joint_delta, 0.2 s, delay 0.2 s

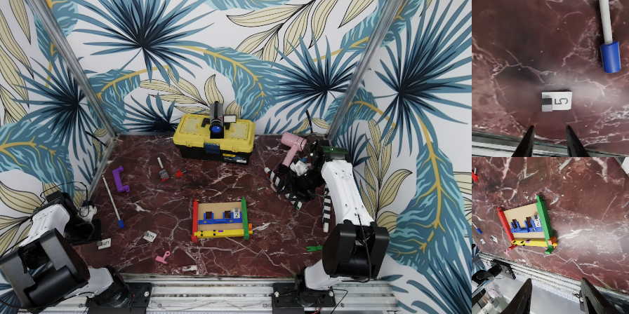R joints -5 88 82 -83 -29 5, 273 -244 204, 4 49 -87, -16 -86 -49, 47. L joints 38 78 45 -56 1 24, 165 431 61, 2 1 -100, 24 -97 0, 31. Camera -109 -63 898, 62 -1 -79, 0 -100 2

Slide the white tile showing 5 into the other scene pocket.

R500500500500500500501 L503528485530494498499
